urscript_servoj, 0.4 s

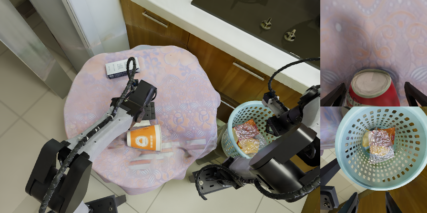R joints -62 85 56 -62 0 -68, 109 -462 74, -1 2 -100, 9 -100 -2, 40. L joints -44 110 71 -35 -12 -32, 315 -6 32, 34 -5 -94, -18 -98 -2, 89. Camera 41 -23 806, 33 -9 -94, -26 -97 0
servoj([-1.0897, 1.4900, 0.9821, -1.0817, 0.0020, -1.1855]) # right
rq_move(146) # right
servoj([-0.7686, 1.9160, 1.2381, -0.6073, -0.2008, -0.5564]) # left
rq_move(12) # left

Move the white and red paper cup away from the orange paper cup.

servoj([-1.0897, 1.4899, 0.9821, -1.0808, 0.0019, -1.1855]) # right
servoj([-0.7558, 1.9129, 1.2111, -0.5818, -0.1805, -0.5350]) # left
rq_move(35) # left
